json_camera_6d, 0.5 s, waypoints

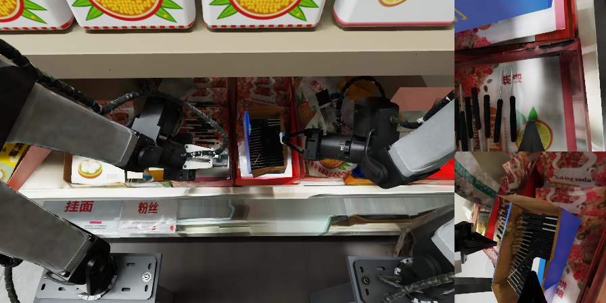R 139 -27 608, -78 -16 61, 62 -4 78, 0. L -68 24 633, 43 15 89, -7 99 -13, 0. Camera 595, -1 -53 -85
{"right": {"position": [0.139, -0.027, 0.608], "rotation": [0.096, -0.987, -0.130, 0.622, -0.043, 0.781], "gripper": 0.000}, "left": {"position": [-0.068, 0.024, 0.633], "rotation": [0.900, 0.005, -0.435, -0.068, 0.989, -0.129], "gripper": 0.000}}

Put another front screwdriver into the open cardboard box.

{"right": {"position": [0.140, -0.025, 0.610], "rotation": [0.094, -0.989, -0.114, 0.641, -0.027, 0.767], "gripper": 0.001}, "left": {"position": [-0.065, 0.017, 0.629], "rotation": [0.895, 0.010, -0.446, -0.063, 0.993, -0.104], "gripper": 0.000}}
